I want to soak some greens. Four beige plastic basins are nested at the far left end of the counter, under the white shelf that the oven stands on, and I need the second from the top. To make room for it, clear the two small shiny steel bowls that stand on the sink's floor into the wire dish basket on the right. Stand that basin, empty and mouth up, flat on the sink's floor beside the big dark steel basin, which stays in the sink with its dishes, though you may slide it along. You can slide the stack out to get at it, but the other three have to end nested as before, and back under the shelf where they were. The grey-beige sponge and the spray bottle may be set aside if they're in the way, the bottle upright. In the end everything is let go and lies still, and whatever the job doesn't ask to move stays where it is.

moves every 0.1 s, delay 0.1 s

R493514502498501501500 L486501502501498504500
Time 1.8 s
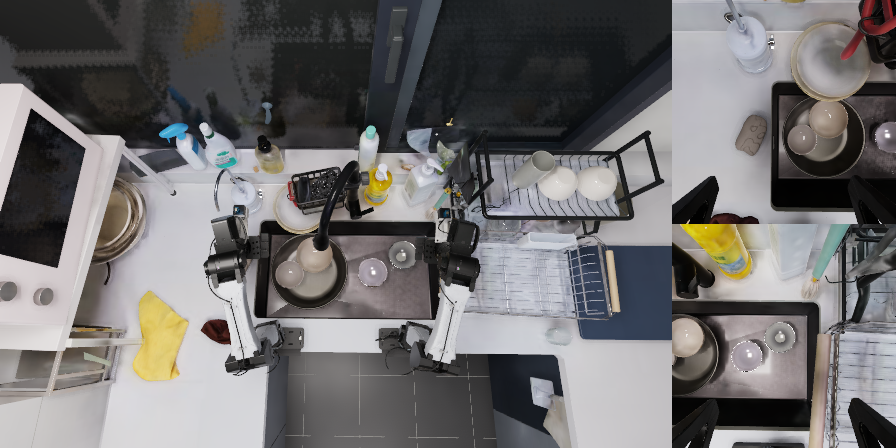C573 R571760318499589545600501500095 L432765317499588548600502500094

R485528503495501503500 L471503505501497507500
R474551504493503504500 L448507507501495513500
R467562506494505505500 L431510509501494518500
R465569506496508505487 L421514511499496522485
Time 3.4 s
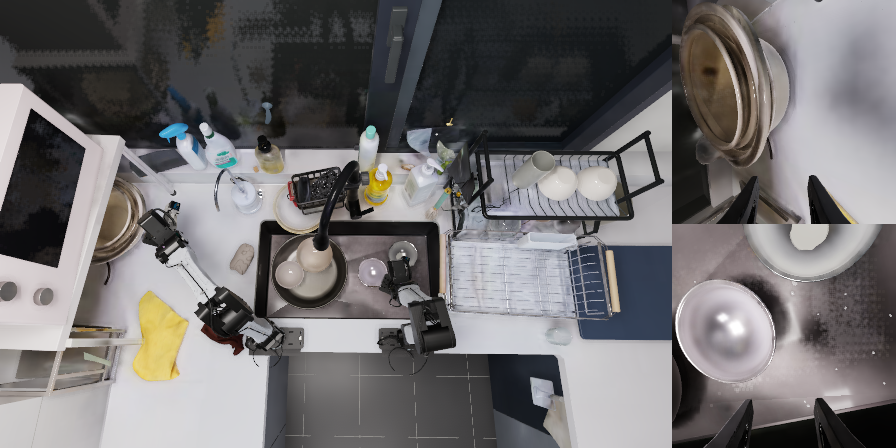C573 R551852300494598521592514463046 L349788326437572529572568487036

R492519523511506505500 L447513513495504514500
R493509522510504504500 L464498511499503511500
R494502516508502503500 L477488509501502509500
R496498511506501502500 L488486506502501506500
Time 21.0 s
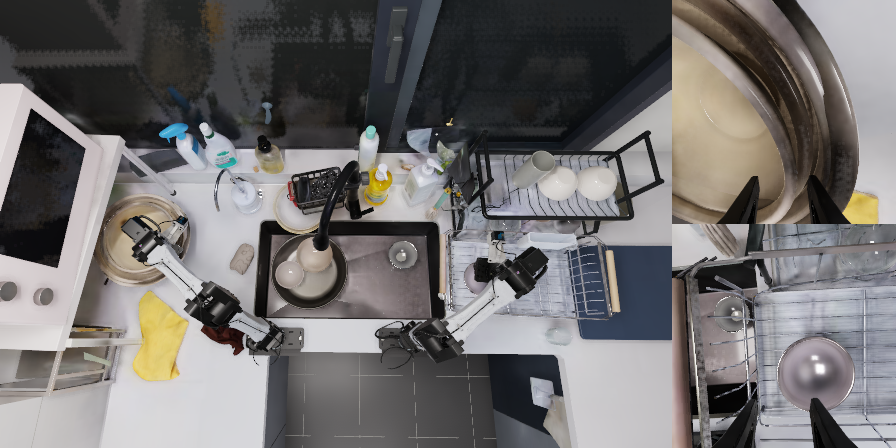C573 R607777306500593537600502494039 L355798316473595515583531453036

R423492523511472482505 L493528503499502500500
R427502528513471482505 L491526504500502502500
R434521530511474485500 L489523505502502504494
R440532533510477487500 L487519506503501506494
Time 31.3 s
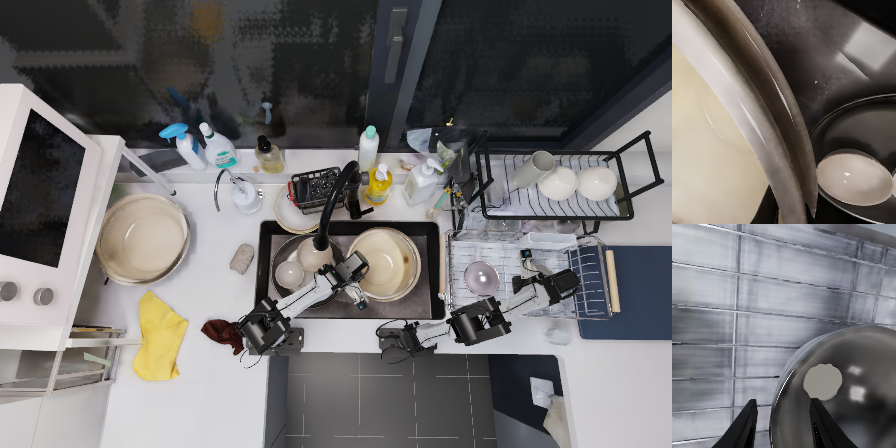C573 R656810298522594527597476503039 L518825306532593516416536460008

R494458496500498499500 L549525520506512488493
R492445495500498497500 L540528516506508488493
R481436491502498493500 L534528514506505487493
R472427488505498488500 L529531511505504488493
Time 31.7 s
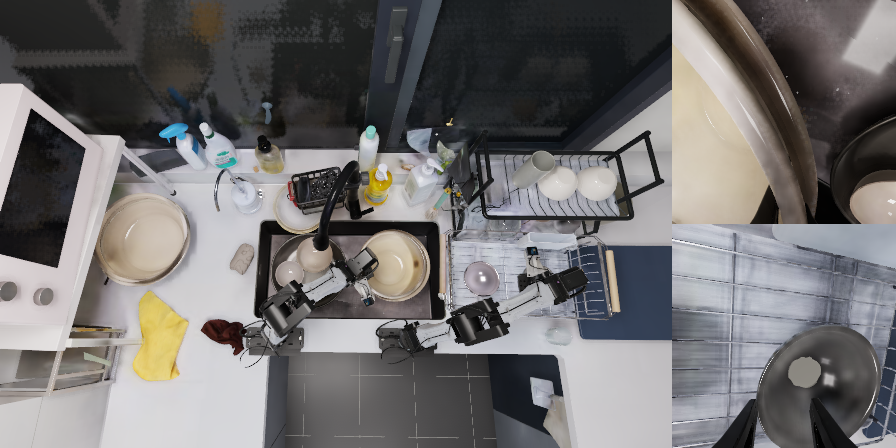C573 R658803298523593528597475503039 L526836309534593513412537469008

R469428487506498485500 L519530505502502492493
R471438488506498485500 L513529502500501495493
R478468490503498492500 L503529496498501499493
R486491493 L496532493497500503493
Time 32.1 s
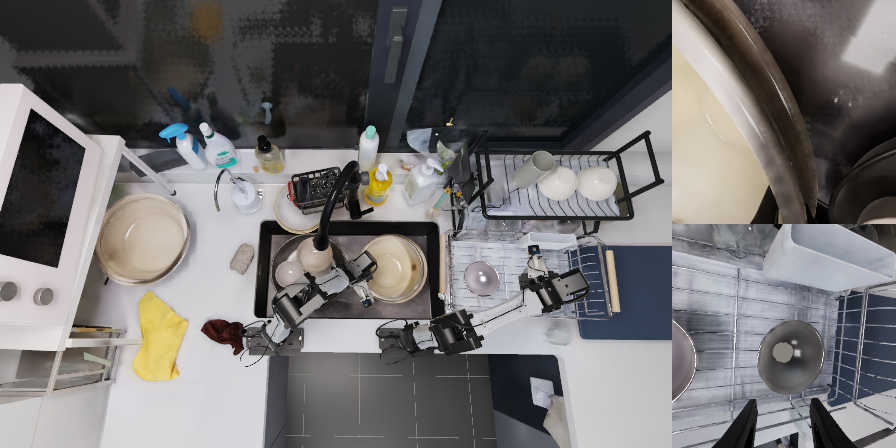C573 R651779296539585535591458501039 L526850309534593512411536470008

R491502494 L499522495498500502529
R493502495 L504512499499500499529
R493500495 L509502503501500497522
R494500495 L505503500
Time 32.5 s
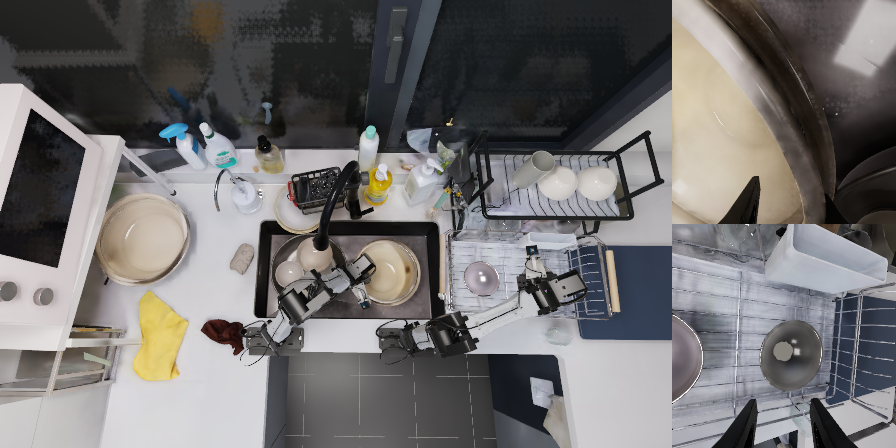C573 R649779296539585536591458501039 L524856307531595510410532470035

R494500495 L503504499
R494500495 L503504499
R494500495 L503504498
R494500495 L503504498
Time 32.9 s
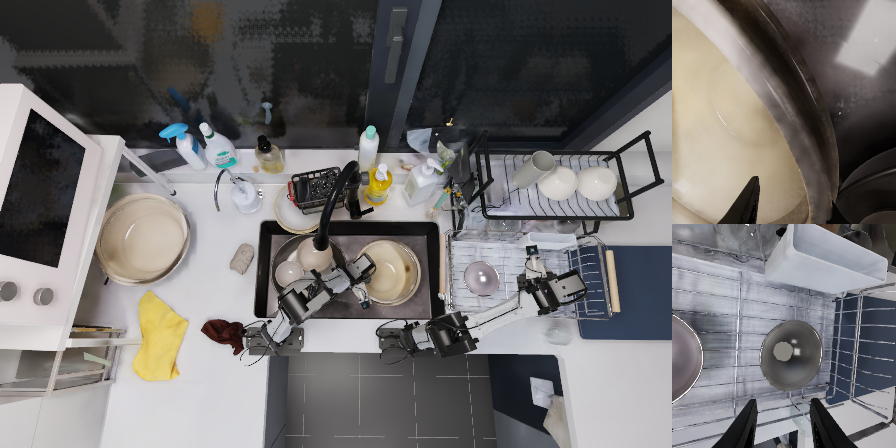C573 R649779296539585536591458501039 L525856307532594511411533470036

R494500495 L502499498498500502500
R494498496 L501494498497500505500
R496496498 L499488497496500508500
R497494499 L498484497495500509500
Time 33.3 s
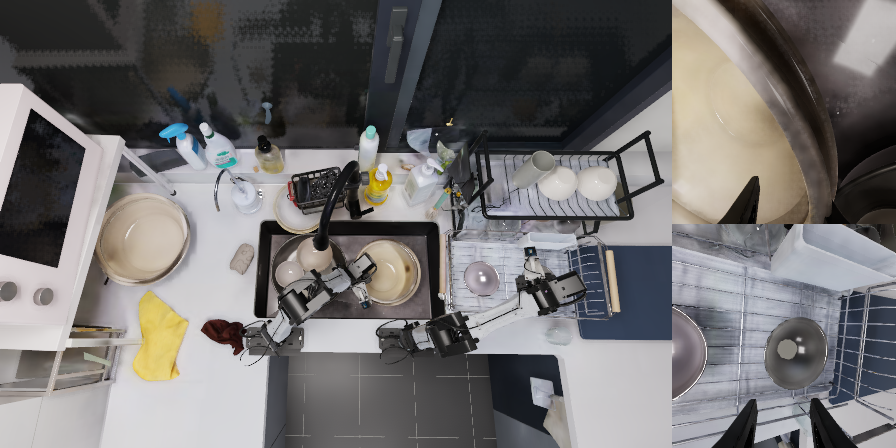C573 R649780295537586535591459502039 L525855307529595510410531470036

R497494499 L498488496496500507500
R497494499 L498491496497500505500
R497494499 L498495496498500503500
R497494499 L499497497
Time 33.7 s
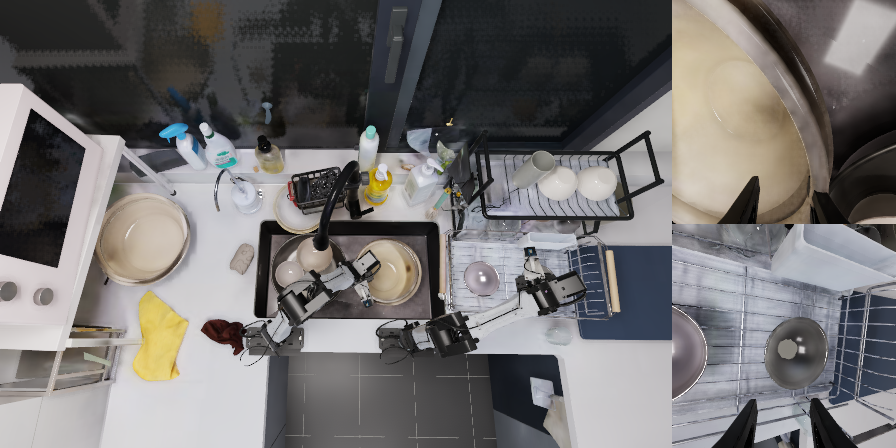C573 R649780295537586535591459503040 L525852308525596508409526469036

R497494499 L498498497
R497495499 L499498498
R498497499 L500498498
L500498498
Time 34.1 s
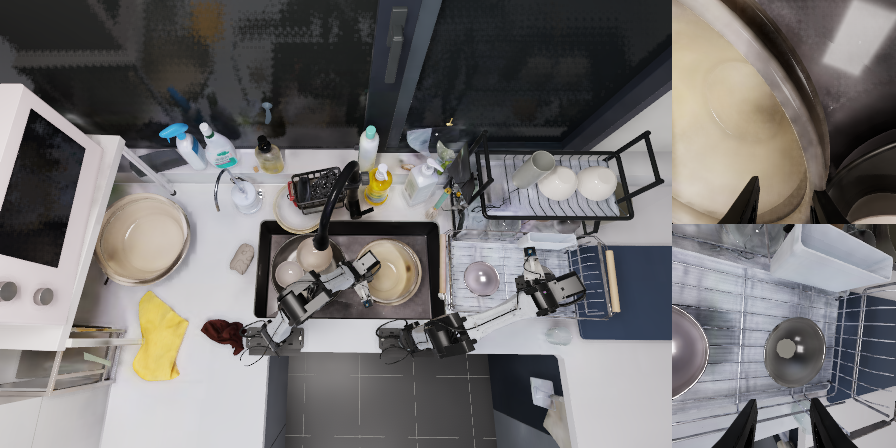C573 R648779294538585535591458502040 L525852307524597507408525469036

L500498498
L500498498
L500498499
L500498499
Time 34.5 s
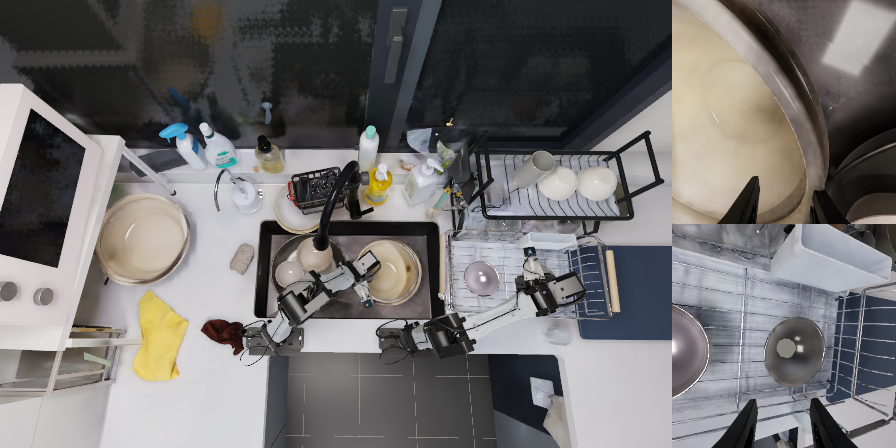C573 R648778294539585535591458503040 L525852307524597507408525469036

hold
hold
hold
L497499498500499500486
